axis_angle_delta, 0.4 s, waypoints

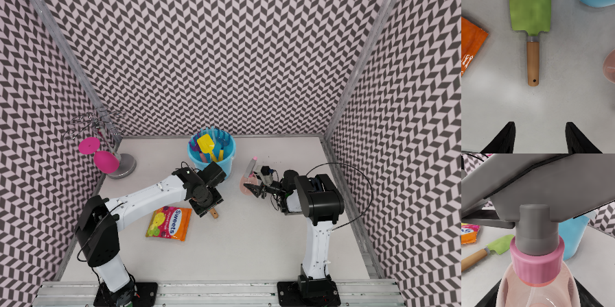R 406 -127 93, 42 90 -9, 91 -43 1, 62. L 269 25 125, 18 -15 -97, 54 -81 23, 52. Camera -107 -58 881, 64 1 -77, 0 -100 -1

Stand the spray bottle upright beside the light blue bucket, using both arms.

right position: -0.4 0.0 -1.2; rotation: 0.03 0.85 0.53 1.9; gripper: 5.7
left position: 0.9 -0.2 -2.4; rotation: 0.91 -0.41 0.05 17.3; gripper: 4.7
